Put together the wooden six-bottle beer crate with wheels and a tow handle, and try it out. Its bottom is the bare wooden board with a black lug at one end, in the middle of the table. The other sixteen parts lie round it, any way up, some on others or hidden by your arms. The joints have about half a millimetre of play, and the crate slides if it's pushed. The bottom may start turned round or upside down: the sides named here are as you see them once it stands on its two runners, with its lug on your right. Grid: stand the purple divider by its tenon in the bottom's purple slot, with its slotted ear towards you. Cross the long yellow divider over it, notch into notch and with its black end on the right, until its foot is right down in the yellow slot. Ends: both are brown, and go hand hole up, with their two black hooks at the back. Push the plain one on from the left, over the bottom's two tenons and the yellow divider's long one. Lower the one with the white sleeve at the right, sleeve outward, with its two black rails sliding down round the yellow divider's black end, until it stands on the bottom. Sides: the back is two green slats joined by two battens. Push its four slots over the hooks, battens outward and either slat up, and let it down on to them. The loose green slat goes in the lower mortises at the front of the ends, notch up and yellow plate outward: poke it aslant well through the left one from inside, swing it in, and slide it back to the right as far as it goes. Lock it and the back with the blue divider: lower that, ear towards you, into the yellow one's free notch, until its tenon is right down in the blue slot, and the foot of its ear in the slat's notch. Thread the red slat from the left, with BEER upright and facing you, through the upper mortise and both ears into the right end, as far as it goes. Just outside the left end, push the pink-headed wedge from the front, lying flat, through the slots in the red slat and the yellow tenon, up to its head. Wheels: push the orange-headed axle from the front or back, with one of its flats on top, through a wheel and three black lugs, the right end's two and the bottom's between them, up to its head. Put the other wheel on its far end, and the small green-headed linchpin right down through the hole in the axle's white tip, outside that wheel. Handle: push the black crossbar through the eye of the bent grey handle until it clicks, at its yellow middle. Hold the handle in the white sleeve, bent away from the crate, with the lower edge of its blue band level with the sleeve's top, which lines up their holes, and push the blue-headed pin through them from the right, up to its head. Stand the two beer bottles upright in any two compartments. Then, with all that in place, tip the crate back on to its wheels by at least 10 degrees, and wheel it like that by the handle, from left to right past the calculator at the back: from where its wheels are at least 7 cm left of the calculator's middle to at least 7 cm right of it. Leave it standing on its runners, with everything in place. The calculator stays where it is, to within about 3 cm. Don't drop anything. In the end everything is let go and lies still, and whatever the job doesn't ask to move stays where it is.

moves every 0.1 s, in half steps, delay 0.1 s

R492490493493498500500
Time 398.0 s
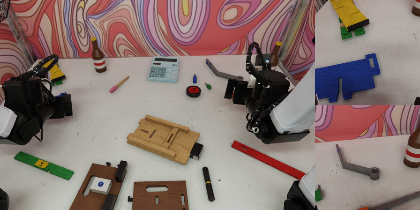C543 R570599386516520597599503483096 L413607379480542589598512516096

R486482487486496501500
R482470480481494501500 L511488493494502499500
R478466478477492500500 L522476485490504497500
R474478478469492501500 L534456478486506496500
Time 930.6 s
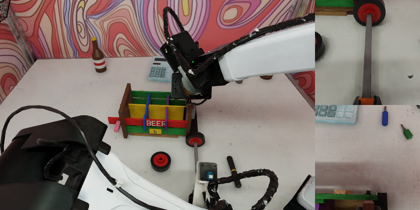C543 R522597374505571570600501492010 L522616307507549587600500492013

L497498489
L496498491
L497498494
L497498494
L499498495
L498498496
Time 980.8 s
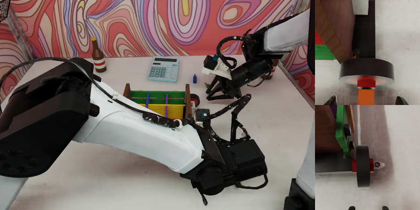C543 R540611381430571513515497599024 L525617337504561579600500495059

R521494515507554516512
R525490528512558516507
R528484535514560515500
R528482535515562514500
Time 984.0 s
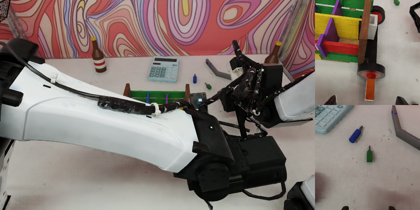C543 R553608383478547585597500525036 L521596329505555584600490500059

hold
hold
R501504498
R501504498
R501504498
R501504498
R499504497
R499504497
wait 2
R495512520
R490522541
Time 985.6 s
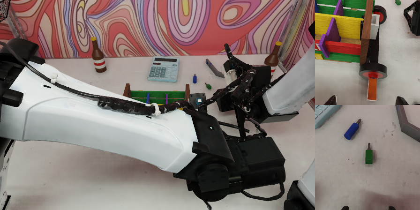C543 R551615391478551583597501525036 L521596329505555584600491500059

R483508569510502503500
R486508559508502502500
R489504547506502501500
R489504540506502501500
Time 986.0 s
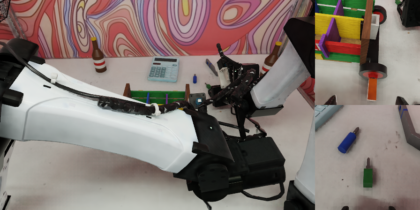C543 R549618400478550584597500525036 L521596329505555584600491500059

R488504537
R489506535
R491506532
R491502527
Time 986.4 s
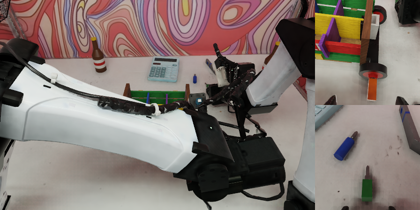C543 R549620403479549584597500525036 L521596329505555584600491500059

R489502526
R488504528
R489506526
R492504521
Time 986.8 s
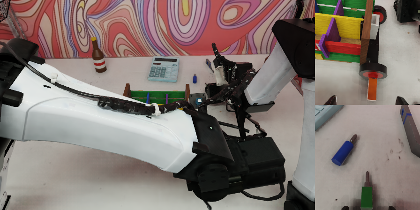C543 R548621406479549585597500525036 L521596329505555584600491500059

R494502515
R495502513
R495502513
R495502513
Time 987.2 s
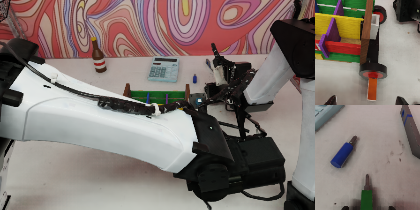C543 R548621407479548585597500525036 L521596329505555584600491500059

R494502510
R497502505
hold
hold
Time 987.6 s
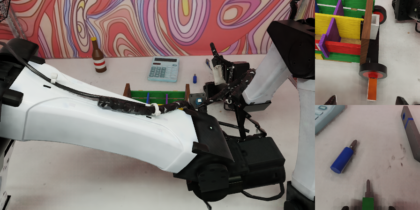C543 R547621408479547586597500524036 L521596329505555584600491500059

hold
R500502500498500499463
R500502500498500499463
R500502500498500499486
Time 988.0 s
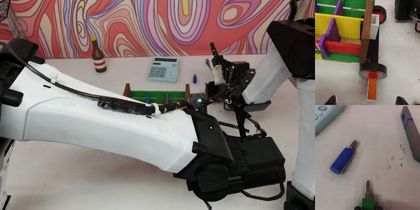C543 R547620408479547586597500524012 L521596329505555584600491500059

R499504497497498501491
R499504497497498501491
R499502497500498500491
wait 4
R500474500
R500446500
R496436495491510508491
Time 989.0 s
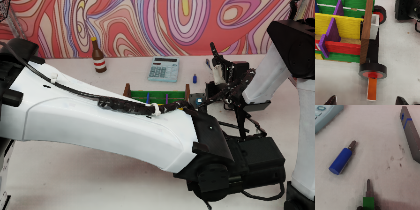C543 R547621408479548585597500524010 L521596329505555584600491500059

R491426492485520514491
R486432492481530521491
R486452487474538524491
R493474480469542526491
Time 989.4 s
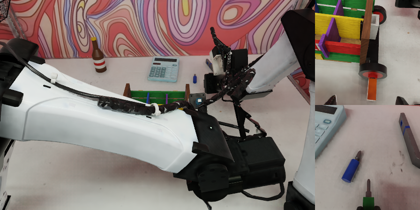C543 R544612407481553583598508517010 L521596329505555584600491500059

R499482478468546528491
R500480477468546528491
R499472478470548529491
R499466478471548527491
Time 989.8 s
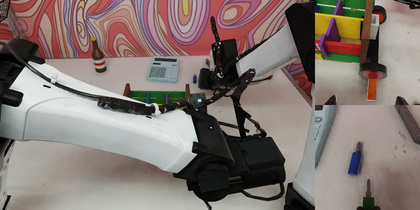C543 R542612405489565575598521496010 L521596329505555584600491500059

R498466476471548527491
R497468473471546527491
R498470471471546527491
R497472470469546526491
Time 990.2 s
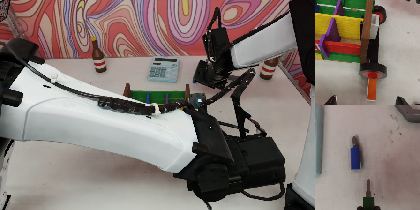C543 R539610403494575566591531473010 L521596329505555584600491500059

R497474470469546526491
R493480468467546525491
R495492465464546523491
R493502461461544523491
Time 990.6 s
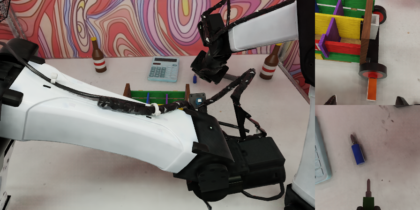C543 R537604402495582557578538451010 L521596329505555584600491500059

R489506459458542524491
R490504457460542525491 L496484514500508500500
R491500460460542525491 L493470528501516503500
R490498457460542525491 L491456543501528503500
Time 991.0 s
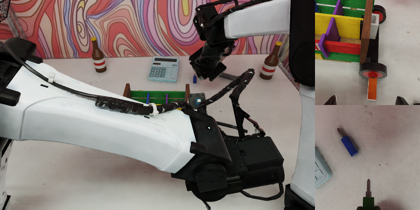C543 R536603399494590544562538431010 L520596329507555583600491498059

R489496459460542525491 L496446558501536503500
R488496456459542527491 L498450566501544505500
R488496456459542527491 L507454567501550505500
R488496456459542527491 L512460567503558506500
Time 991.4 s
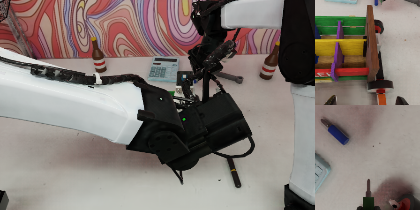C543 R532602396489594531543533416010 L515588337517556581598492484059

R492496458457542526491 L516464567503562506500
R494494462461540523491 L516468567503564506500
R494494462462538522491 L519468567504566505500
R496494463466534519491 L519476562504568505500
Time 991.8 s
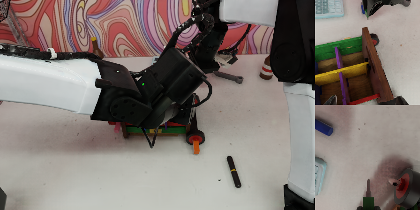C543 R529601394480596519522523405010 L511583349534558574592495461059

R497494466469530517491 L518484561505570503500
R501496470473526514491 L517490558505572503500
R502496473475522511491 L516496556505572503500
R501494478478520510491 L517502554504572500500
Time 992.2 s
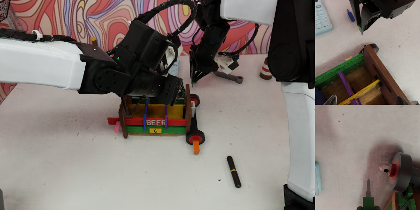C543 R528600391474596511508514401010 L508583361550561561579497439059

R501494478479520509491 L521506556504572500500
R501494478479518509491 L523518560504572500500
R503496479479516509491 L519530555504570500500
R504496481483514506491 L519528534504556500500
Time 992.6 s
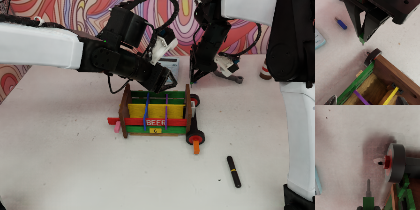C543 R527599390470595507500508400010 L506584372563562546559498420059

R507504481486510504491 L518528524503550499500
R507508483488508500491 L518522520504544498500
R507512483490506501491 L515520525504540498500
R509516484491504499491 L507524527501532498500
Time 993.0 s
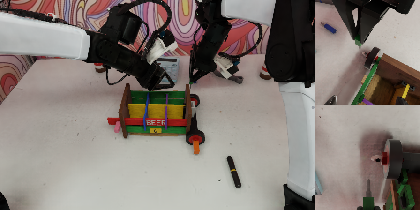C543 R526599390468594506496505400010 L506588376571563532542499409059

R509516484491504499491 L509522521501526498500
R511516485491504499491 L511520518501524498500
R511518485491504499491 L510520515502522497500
R509520484491504499491 L508522518502520497500
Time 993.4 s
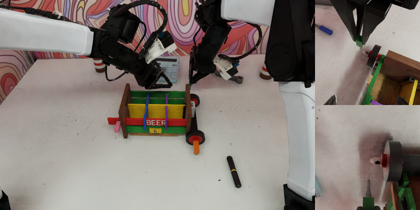C543 R526600390467594505496504400010 L506590379573564525533499405059

R511520485491504499491 L507524520499518497500
R510520487492504498491 L509522521499516497500
R510516487492502498491 L509518517500512496500
R511512485492502498491 L507514511500510496500
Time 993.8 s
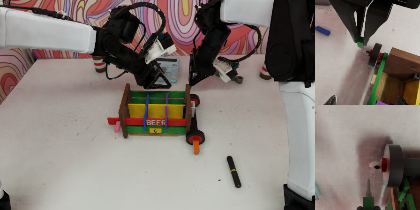C543 R526602390467594505495504400010 L505591380574565521527499404059

R511512485492502498491 L508512509500508496500
R512512484492502498491 L507512511500508496500
R512512484491502499491 L507512511500506496500
R512510484491502499491 L507512511500506496500
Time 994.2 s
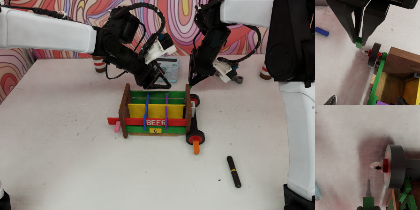C543 R526603390467594505495504400010 L505592380574564519526500403059

R510506487492502498491 L507510511
R507502488494502499491 L507502511
R502502489 L507494508
R501502494 L504492505
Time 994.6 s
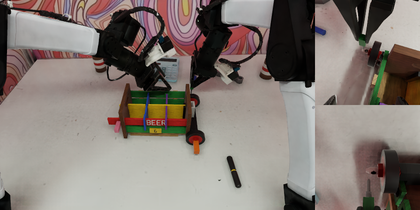C543 R527604389467594503495502400010 L506594381575564517524498403059

R500500496 L502496504
hold
hold
hold
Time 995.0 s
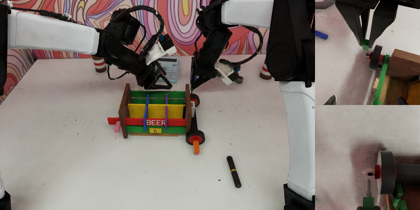C543 R527604388468595502494500400010 L507593382576563518523499403059

hold
R500504500
R501510498501500503491
R500508500
R500500504
R499496506
